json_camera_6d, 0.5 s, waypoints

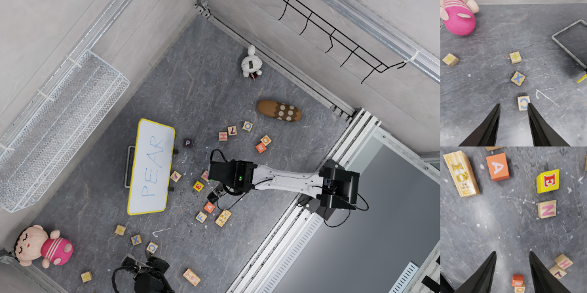R 43 112 1136, -12 17 98, -66 -75 5, 52. L -254 375 1103, -52 -34 78, 61 -79 6, 45. Camera 1210, 0 -8 -100
{"right": {"position": [0.043, 0.112, 1.136], "rotation": [-0.739, 0.644, -0.200, -0.664, -0.746, 0.048], "gripper": 0.052}, "left": {"position": [-0.254, 0.375, 1.103], "rotation": [-0.601, -0.506, -0.619, 0.605, -0.794, 0.061], "gripper": 0.045}}

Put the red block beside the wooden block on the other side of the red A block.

{"right": {"position": [0.137, 0.005, 1.150], "rotation": [-0.831, 0.555, -0.039, -0.556, -0.829, 0.065], "gripper": 0.052}, "left": {"position": [-0.254, 0.375, 1.103], "rotation": [-0.602, -0.505, -0.619, 0.605, -0.794, 0.060], "gripper": 0.044}}
